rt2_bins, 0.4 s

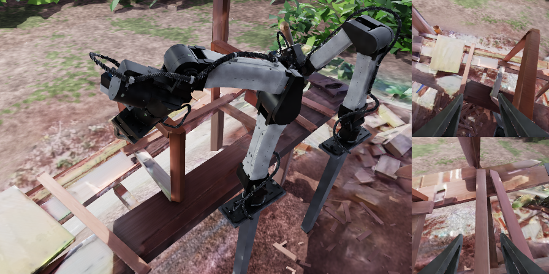R 402 -222 54, 74 2 -67, 1 -100 -1, 63. L 171 509 340, 63 29 -72, 43 -90 0, 60. Camera -363 667 814, 59 -42 -69, -58 -82 0

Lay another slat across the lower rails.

0 153 128 107 128 157 128 86 128 127 129 128 127 128 93
